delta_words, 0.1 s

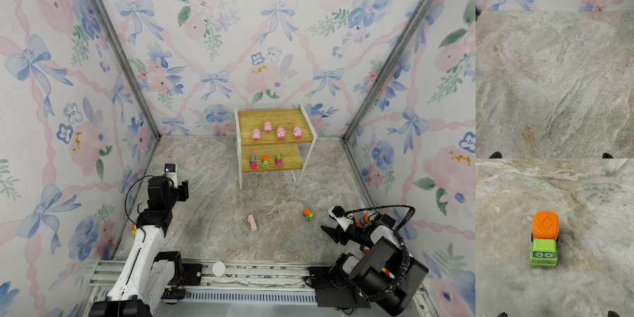R 376 815 312, -52 61 60, 72 -7 70, 64. L -246 689 434, 2 50 87, 100 0 -2, 63. Camera 869, 0 78 63, 100 1 0

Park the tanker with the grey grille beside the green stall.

R left 10 up 10 near 2 tipleft 4 open 1 L right 0 tipaway 0 open 1
